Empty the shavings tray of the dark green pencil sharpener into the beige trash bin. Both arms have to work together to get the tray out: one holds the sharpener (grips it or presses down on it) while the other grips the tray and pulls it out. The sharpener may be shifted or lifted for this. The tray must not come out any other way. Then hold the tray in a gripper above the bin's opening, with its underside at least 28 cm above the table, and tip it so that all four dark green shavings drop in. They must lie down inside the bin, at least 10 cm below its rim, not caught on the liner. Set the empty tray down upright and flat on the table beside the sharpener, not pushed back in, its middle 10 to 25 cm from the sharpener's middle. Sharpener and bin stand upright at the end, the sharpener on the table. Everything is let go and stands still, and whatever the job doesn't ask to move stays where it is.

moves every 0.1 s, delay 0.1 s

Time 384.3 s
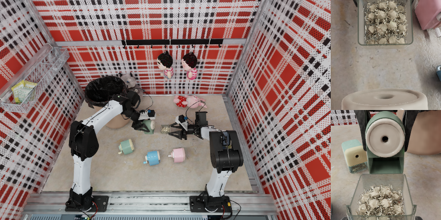C550 R501691374403520512513502599054 L472692378564576486486494401058

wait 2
R503499500500501500490 L500507500500500502490
R505498502500502500490 L501514500500500504490
R510494505500504500490 L502529500500500507490
R514492507499506500490 L503544500501500511490
R512493506499505500490 L501547499500500512490
R516491508498507500490 L501554497499500512490
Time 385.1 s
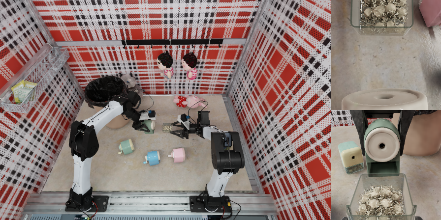C550 R505688376403520517517500598054 L472695378561578488486496401058

R519490510498509500490 L500558499498499512490
R519485514498511500490 L498560500498499510490
R516483515498513500490 L498559500497499509490
R504482517498514500490 L498555499497499507490
R496482518498516499490 L499552499497499506490
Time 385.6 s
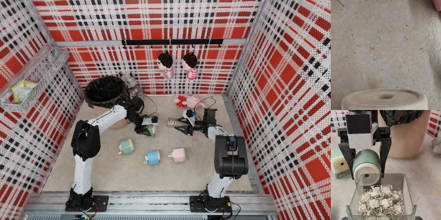C550 R510681379405518526526500596054 L472704378558581490486497401058

R487482520498518500490 L499547497497500506490
R480481521498520500490 L499543497496500506490
R476479522499521501490 L498538496496500506531
R478478525499523501490 L497534494496500506531
R481477527499524502490 L497533493495500506520
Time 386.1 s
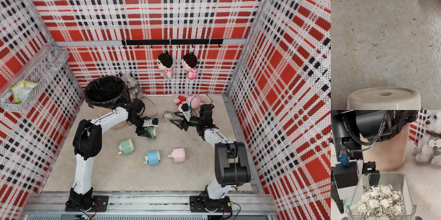C550 R502670384411518542543499590054 L473709380558581492487499401086

R482476528500525502490 L496534492495500507500
R483472529501525502490 L495528491494500507500
R483466530503525502490 L494523491494500507500
R484463530504525503490 L491510492494500507500
R485465529503526503490 L489497493495500507500
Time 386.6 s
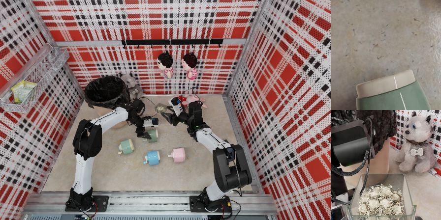C550 R493663390420518557558500581054 L473709379558581491487498401087

R485469528501526503490 L488483495496500506500
R486470528501526503490 L486475494497500506500
R485472528501525503490 L479477484497500506500
R483477528500524503490 L473479474497500505500
R481487525500521503490 L470491463496501505500
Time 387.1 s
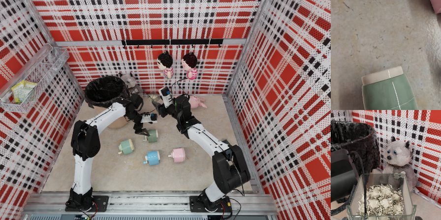C550 R482646396434511575575498566054 L470695378557581491487498401087

R480493522501517504490 L469504456495501506500
R480494518502515504490 L471514454495501506500
R476491516504512506490 L472517455495501506500
R471484513507509508490 L473515459497501505500
R468480511509507509490 L474513462499501504500
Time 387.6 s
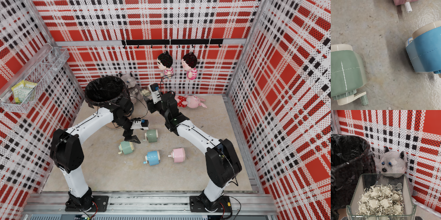C550 R470642399441509580581498559054 L459691360556582488487495401087

R478483510508507508490 L480514474499501503500
R477481509509507509490 L480514473499501504500
R475479509510506510490 L478515470498501504500
R467476509511505511490 L474516461497501504500
R475483507508505509490 L480514472497501504500
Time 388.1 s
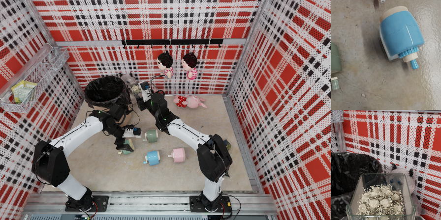C550 R460637400441499581581498559054 L452690350556582490487497401087

R474483506508505509490 L476513480497501504500
R472481506509505510490 L469514484496501504500
R467478507511505510490 L463517480494501505500
R464481505511505510490 L459513485494502504500
R464483504510505509490 L458512492494503504500
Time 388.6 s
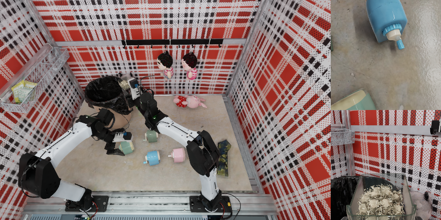C550 R445630400440485579580498560054 L440688345556583494490500401087

R465482504510505510490 L456512498494504503500
R477488504508505508490 L470511496494505503500
R476489504508505508490 L472510498493506502500
R473489505508505508490 L469510500493506502500
R468487505508505509490 L464510502492505502500
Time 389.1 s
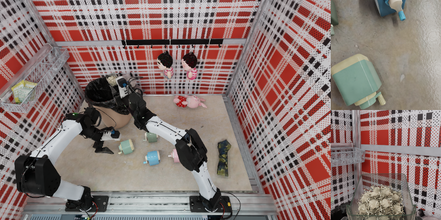C550 R433622401441472576579498561054 L426687348555583496490501401087

R467493504507504508490 L469511499492504502500
R471499505505504506490 L480512494492505501500
R477502508504504505490 L486513491491505502500
R481506509502505504490 L489513492491505502500
R487512508500505502490 L492513493491504502500
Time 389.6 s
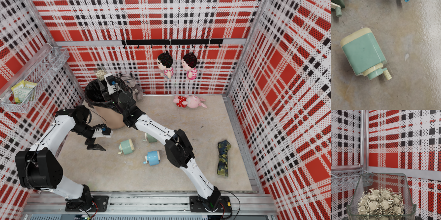C550 R422614401443460572579498562054 L417686351556583496489502401087

R487516508498505501490 L494514492491503502500
R486519509497504500490 L496515491491502502500
R486519510497504500490 L496515491491502502500
R485521510497504499490 L497515491491502502500
R485523510496504499490 L497515491491502502500
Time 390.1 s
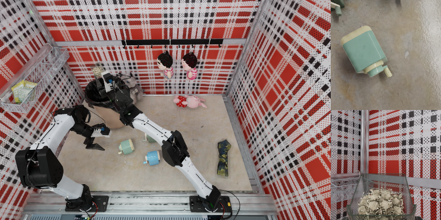C550 R419612403444457571579498561054 L417686351556583496488503401087

R486524510496504499490 L497515491490501502500
R486525510496504499490 L497515491490501502500
R488525509484495513490 L497515491490501502500
R490525508473486528490 L497515491490501502500
R491526507463478540490 L497515491491501502500
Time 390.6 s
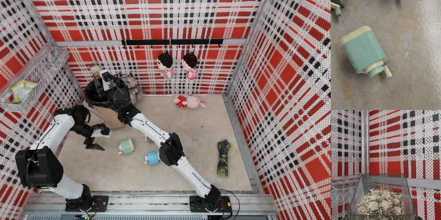C550 R417612404444457571575509565054 L417686351556583495487503401087

R492524506458474548490 L497515491491501502500
R493523505456472551490 L497513492492501502500
R493522505455471553490 L497512492492501502500
R493522505455470554490 L497512492492501502500
R493522505454470554490 L497512493493501502500
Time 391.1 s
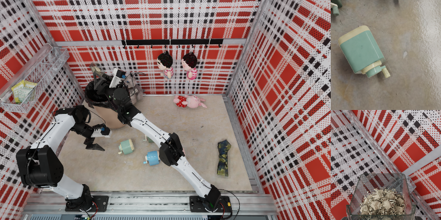C550 R418613405443458571526573563054 L417687351556583494487501401087

R493522505454470554490 L497512493493501502500
R493522505454470554490 L497511493493501502500
R493522505454470554490 L497511493493501502500
R493522505454470554490 L497511493493501502500
R493522505466479540490 L497511493494501502500
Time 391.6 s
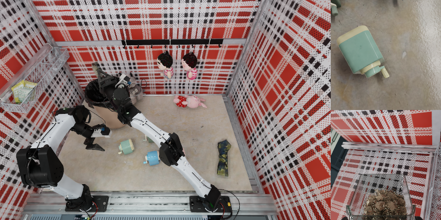C550 R418614405443458571454588515054 L417687351556583493487500401087

R493522505477489525490 L497511494494501502500
R493522505487496513490 L497510494494501502500
R493522505492499507490 L497509494495501502500
R493522504494501504490 L497509494495501502500
R492522504495502502490 L497508495495501502500
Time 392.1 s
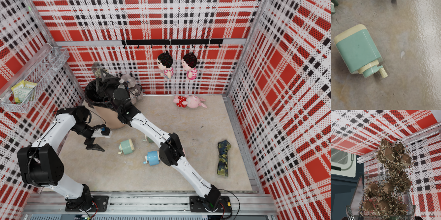C550 R418614405444458571437577495054 L416688351555583492487499401087

R492522505496502502490 L497508495495501502500
R492521504496502501490 L498508495496501502500
R492521504497502501490 L498507495496501502500
R493521504497503501490 L498507495496501502500
R493521504497503501490 L498507495496501502500
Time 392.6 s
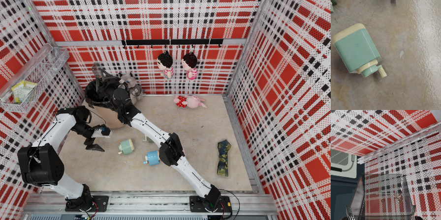C550 R418614406444458571436577495054 L416688350555583491487498401087

R493521504497503501490 L498507495496501502500
R493521504497503501490 L498507495496501502500
R493521504497503501490 L498506496497501501500
R493520504497502501490 L499505496
R493518504 L500503497
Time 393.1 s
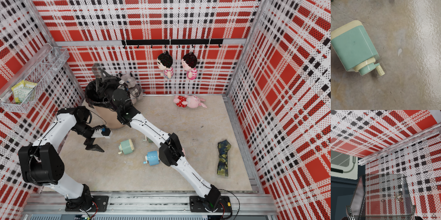C550 R417616406445458573435576495054 L416689350554584489486496401087

R496512503 L500503497
R500504502 L500503497
R502499501 L500503497
R502498500 L500503497
R502498500 L500503497
R502498500 L500503497
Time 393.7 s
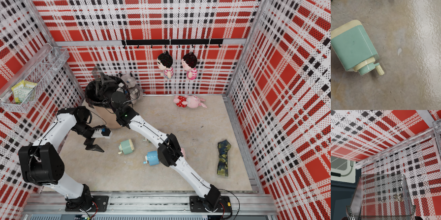C550 R416620407445460574436576493054 L416689350554584489486496401087

R502497500 L500502498
R502496500
R502496500
R502496500
R502496500
R502496500512509486490
R502496500523517472490
R502496499532524460490
